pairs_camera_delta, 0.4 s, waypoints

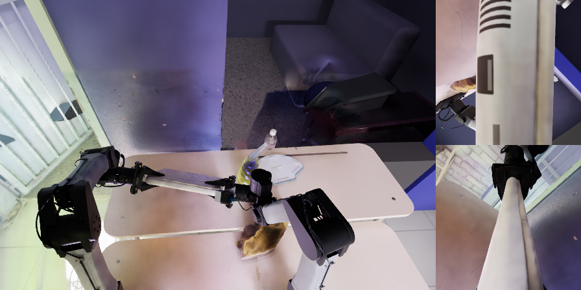R -35 148 782, -98 -11 16, 11 -99 0, 32. L -202 122 793, 91 16 38, 17 -98 0, 32. Camera 800, 2 -68 -73

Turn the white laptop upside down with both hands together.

R: position x=-17 y=-31 z=-24 rotation rx=-16.4 ry=-6.5 rz=-3.5 grip=-7 | L: position x=-19 y=-9 z=-47 rotation rx=-15.3 ry=-6.0 rz=-9.4 grip=-7
